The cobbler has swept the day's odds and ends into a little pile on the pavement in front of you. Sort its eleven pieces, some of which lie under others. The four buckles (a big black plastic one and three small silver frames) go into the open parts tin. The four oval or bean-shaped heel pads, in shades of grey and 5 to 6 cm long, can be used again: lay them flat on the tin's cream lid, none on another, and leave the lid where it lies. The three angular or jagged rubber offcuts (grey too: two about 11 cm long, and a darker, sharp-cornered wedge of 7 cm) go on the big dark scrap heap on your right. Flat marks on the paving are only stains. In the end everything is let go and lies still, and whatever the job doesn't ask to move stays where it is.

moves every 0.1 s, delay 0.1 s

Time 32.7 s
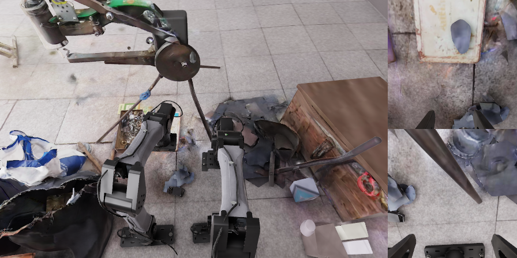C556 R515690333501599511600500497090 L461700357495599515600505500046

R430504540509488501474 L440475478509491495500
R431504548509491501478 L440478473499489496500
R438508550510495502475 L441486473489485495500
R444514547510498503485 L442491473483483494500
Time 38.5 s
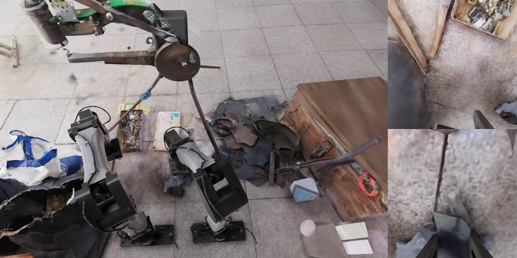C556 R480719343495599510598503519037 L416690341497600505592501540046

R504503498499500499495
R504503498499500499495
R504503498499500499495
R504503498499500499505
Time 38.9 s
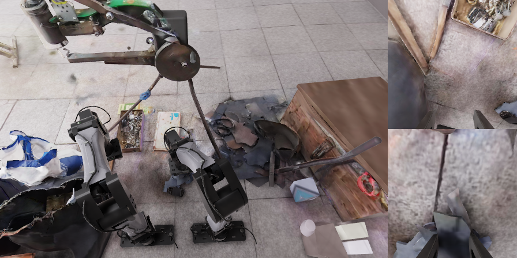C556 R480719343495599510598503519037 L416690341497600505592501540046

R504503498
R504502498
R504503498
R504503498
R504503498
R504503498
R504503498
R504503498
R504502498
R504503498
R504503498
R504493497
R505483496
R507475494497500498500
R507467492497500497500
R507454491497500498500
R507445492
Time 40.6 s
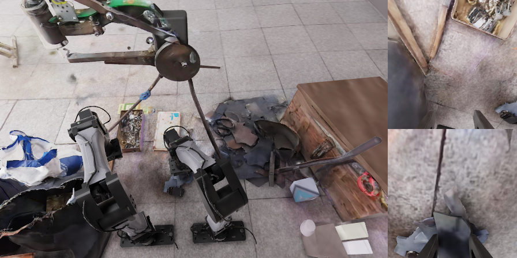C556 R481716341497600507598502519037 L416690341497600505592501540046

R506438494
R505436494501500500500
R504446496502500500500
R503456498503500501500
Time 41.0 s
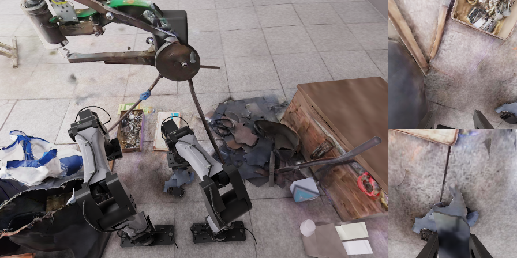C556 R480702343496599509598502519037 L416690341497600505592501540046

R503477497501500500500
R503491497499500499500
R503494497
R503493497
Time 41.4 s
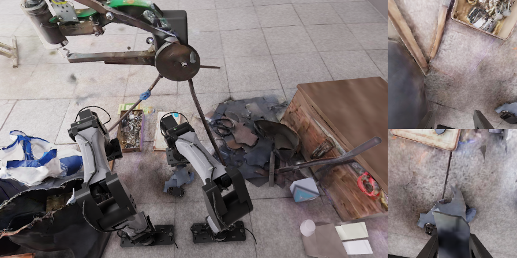C556 R480698343496599510598502519037 L416690341497600505592501540046

R503493497
R503493497
R503494497
R503493497
R503493497
R502493497
R502493498
R502493498
R502493498
R502493498
R502493498
R502493499
R501494500
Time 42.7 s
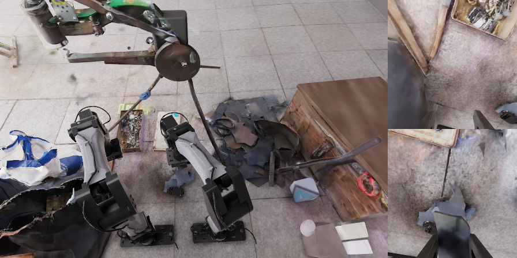C556 R481697343496600509598502519037 L416690341497600505592501540046

R500496500
R500497500
R500497501
R500497501
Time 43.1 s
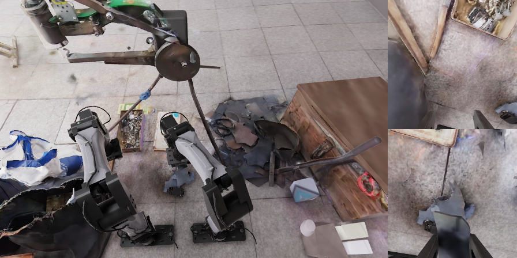C556 R481697342497600509598502519037 L416690341497600505592501540046

R500497501
R500497501
R500497501
R500497501
R500497501
R500497501
R500498500
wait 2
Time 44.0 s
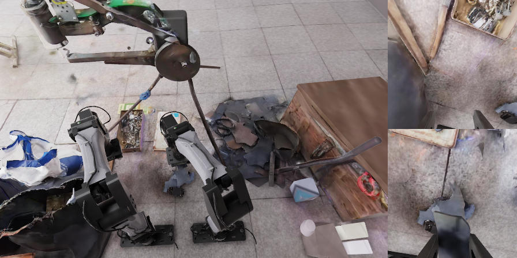C556 R481696343497600509598502519037 L416690341497600505592501540046

hold
R509495490499503501500
R517492480498506500500
R535491469496512500500
R548495459494517499500
R562500454493519499500
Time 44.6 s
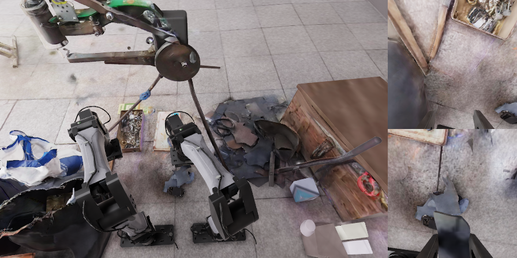C556 R487692339496599511599502512037 L416690341497600505592501540046

R567501453493519499500
R571502465494520500500
R571502476495521501500
R575503500498522501500
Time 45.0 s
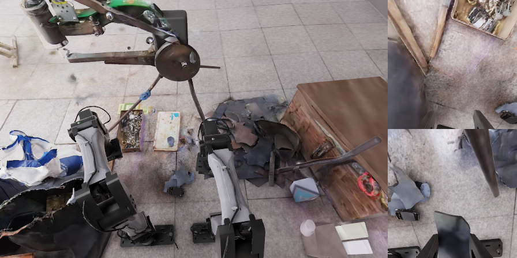C556 R512690330501600510598501481037 L416690341497600505592501540046

R578503519502522501500
R577505535503521501500
R576507547504521501500
R568513559505519500500
